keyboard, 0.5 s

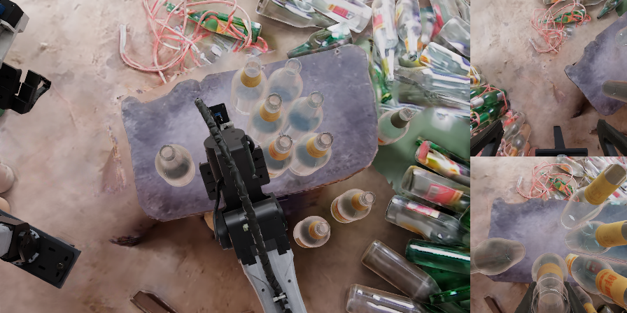R -11 845 180, -13 81 58, 96 -5 28, 28. L -345 765 294, 21 89 40, 89 0 -46, 93. Camera 1078, 0 98 20, 100 0 0

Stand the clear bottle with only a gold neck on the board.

R> d1 x28
